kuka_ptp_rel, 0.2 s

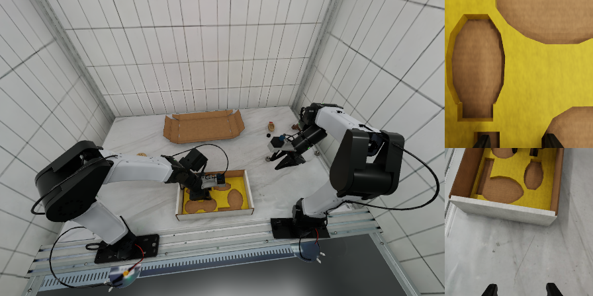R joints -7 83 64 -88 -38 -117, 197 -244 149, -9 66 -75, 99 14 -1, 37. L joints -51 92 44 -19 18 38, 168 18 17, -1 -47 -88, -100 3 -1, 40. Camera -164 -1 675, 66 -7 -75, -11 -99 0

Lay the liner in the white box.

R: PTP_REL {A1 -0.90, A2 2.02, A3 1.18, A4 3.84, A5 -0.31, A6 4.86}
R: GRIP(37.8)
L: PTP_REL {A1 0.13, A2 0.11, A3 0.30, A4 -0.31, A5 0.09, A6 0.08}
L: GRIP(44.7)
